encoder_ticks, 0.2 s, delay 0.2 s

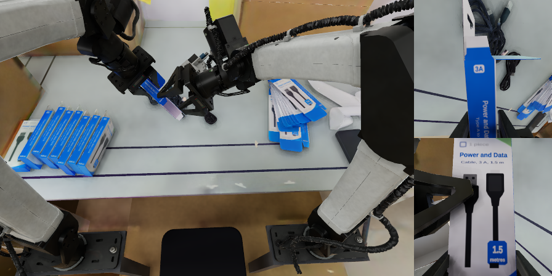R joints 30 101 66 -17 -48 48, 298 56 146, -3 85 -52, -1 -52 -85, 62. L joints -17 98 80 -54 17 -58, 349 108 141, 20 -36 -91, 58 -71 40, 27. Camera -75 -8 554, 55 -4 -83, -4 -100 2
2394,3193,2798,1853,1497,2593,62,1854,3164,2960,1429,2236,1391,27

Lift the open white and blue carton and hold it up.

2394,3193,2796,1853,1499,2593,59,1852,3178,2963,1437,2228,1387,24
